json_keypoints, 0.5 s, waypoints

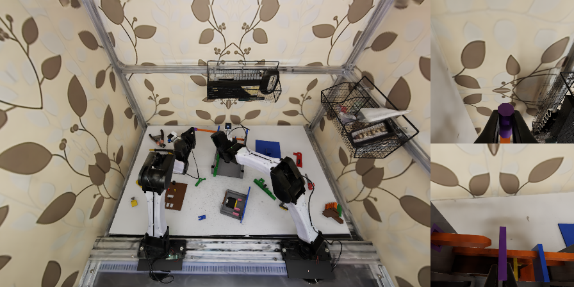R 505 12 141, 86 -12 -50, -13 -99 2, 4. L 555 209 166, 98 -19 4, -4 0 100, 15. Camera -127 70 889, 63 1 -78, 1 -100 -1
{"right": {"points": [402.2, 26.4, 201.6, 506.5, 23.8, 141.0, 503.3, -0.1, 141.4]}, "left": {"points": [437.1, 232.2, 161.1, 554.0, 209.2, 184.0, 555.6, 209.2, 148.7]}}

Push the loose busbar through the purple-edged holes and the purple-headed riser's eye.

{"right": {"points": [402.3, 26.5, 201.7, 506.2, 21.9, 141.1, 503.6, 2.1, 141.4]}, "left": {"points": [435.4, 224.7, 161.1, 551.9, 198.3, 176.4, 552.8, 198.3, 156.4]}}
